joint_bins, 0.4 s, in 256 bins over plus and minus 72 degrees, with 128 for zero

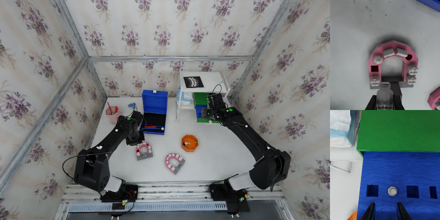R joints 19 85 80 -45 13 16, 388 -207 238, 66 -1 -75, -3 -100 -2, 27. L joints -18 85 65 -65 2 -33, 249 216 110, 7 -6 -100, 25 -97 7, 19. Camera -119 65 882, 63 -2 -77, -1 -100 1

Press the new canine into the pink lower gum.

128 128 129 127 128 128 71 128 129 123 133 129 129 39
